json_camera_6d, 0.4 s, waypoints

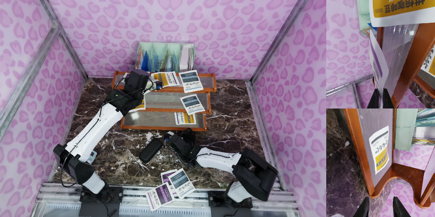R 134 127 953, 19 -45 87, 8 -88 -47, 34. L -129 -118 816, -14 -46 88, 6 88 47, 5. Camera 973, -1 -53 -85
{"right": {"position": [0.134, 0.127, 0.953], "rotation": [-0.978, -0.164, 0.133, 0.083, -0.879, -0.470], "gripper": 0.034}, "left": {"position": [-0.129, -0.118, 0.816], "rotation": [0.988, -0.120, 0.096, 0.062, 0.882, 0.467], "gripper": 0.005}}

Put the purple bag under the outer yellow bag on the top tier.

{"right": {"position": [0.134, 0.128, 0.953], "rotation": [-0.980, -0.152, 0.125, 0.077, -0.880, -0.469], "gripper": 0.034}, "left": {"position": [-0.125, -0.121, 0.828], "rotation": [0.990, -0.121, 0.073, 0.073, 0.881, 0.467], "gripper": 0.000}}
